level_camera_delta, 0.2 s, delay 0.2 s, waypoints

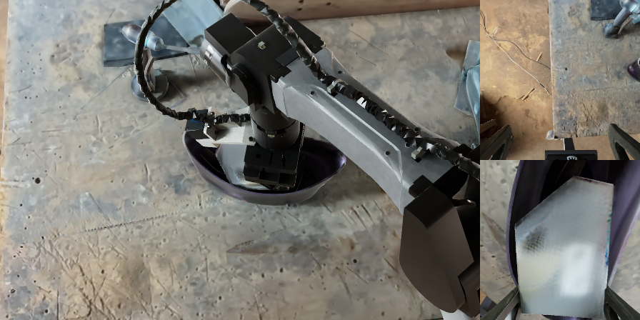R 34 763 337, 6 100 0, 18 -1 98, 75. L -348 561 250, -3 89 45, 100 0 8, 93. Camera 859, -2 92 40, 100 2 0

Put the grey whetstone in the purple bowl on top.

R500500501501499501459 L500500500
